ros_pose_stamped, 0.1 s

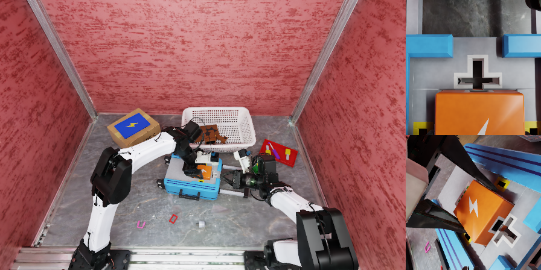R 280 -135 133, 36 85 -39, 45 -52 -72, 0. L 324 -49 99, -9 -48 -87, -99 16 1, 57. Camera -135 -45 882, 64 -1 -77, 1 -100 1
right_pose: {position: {x: 0.2800, y: -0.1352, z: 0.1329}, orientation: {x: -0.825, y: -0.112, z: -0.283, w: 0.476}}
right_gripper: {position: 0.0000}
left_pose: {position: {x: 0.3242, y: -0.0490, z: 0.0985}, orientation: {x: 0.630, y: -0.735, z: 0.160, w: 0.196}}
left_gripper: {position: 0.0567}

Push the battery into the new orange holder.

right_pose: {position: {x: 0.2800, y: -0.1352, z: 0.1328}, orientation: {x: -0.825, y: -0.112, z: -0.284, w: 0.476}}
left_pose: {position: {x: 0.3234, y: -0.0501, z: 0.0998}, orientation: {x: 0.630, y: -0.734, z: 0.159, w: 0.198}}
left_gripper: {position: 0.0683}
